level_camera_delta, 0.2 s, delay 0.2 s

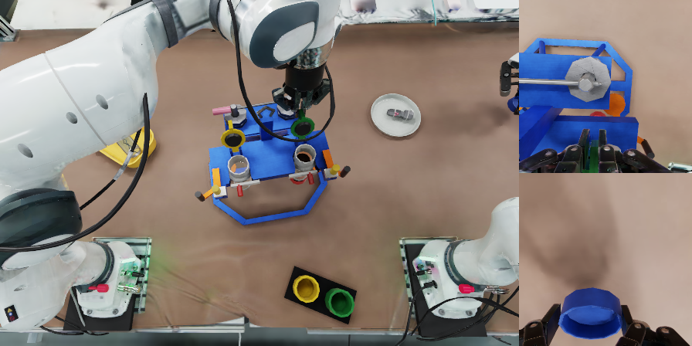R 923 880 564, 37 93 -8, 27 -2 96, 64. L 85 574 356, 4 100 -7, 98 -3 21, 10. Camera 934, -2 94 33, 100 2 0

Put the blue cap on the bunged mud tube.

R465485473509493543460 L500510500495504502490
